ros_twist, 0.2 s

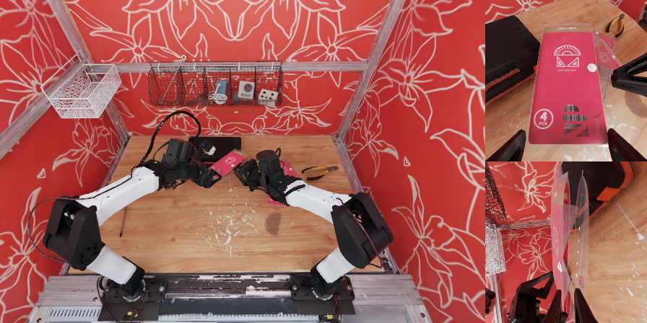R 350 -30 185, 60 67 -43, -29 -31 -90, 14. L 346 67 181, 49 -56 -67, -65 -74 15, 79. Camera -197 -51 848, 67 0 -74, -1 -100 0

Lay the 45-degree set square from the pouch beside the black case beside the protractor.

right_twist: {linear: {x: 0.007, y: 0.006, z: -0.004}, angular: {x: 0.05, y: -0.04, z: 0.00}}
right_gripper: {position: 0.014}
left_twist: {linear: {x: 0.000, y: 0.000, z: 0.000}, angular: {x: 0.00, y: 0.00, z: 0.00}}
left_gripper: {position: 0.039}
